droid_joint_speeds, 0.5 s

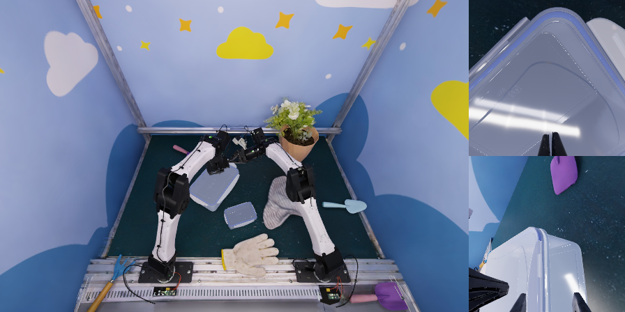R joints 22 152 137 -46 -59 4, 486 51 95, -8 88 -47, 51 -36 -78, 33. L joints -25 123 111 -69 0 -40, 408 113 101, 14 -6 -99, 28 -96 9, 0. Camera -124 52 876, 64 -1 -77, 0 -100 1

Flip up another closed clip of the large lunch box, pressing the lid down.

[0.00, 0.00, -0.03, 0.02, -0.01, 0.01, 0.63, 0.00, 0.00, 0.00, 0.00, 0.00, 0.00, 1.00]
